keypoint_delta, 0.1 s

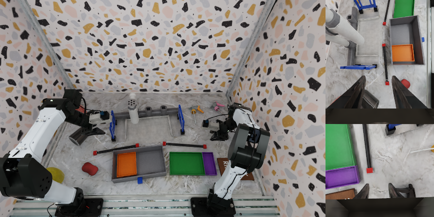R 290 787 464, -39 92 8, 16 -2 99, 44. L -275 650 422, 54 82 19, 12 14 -98, 52. Camera 873, 1 77 64, 100 -1 0

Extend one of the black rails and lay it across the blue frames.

R504512488488490481477494492 L500500500499499504501501496
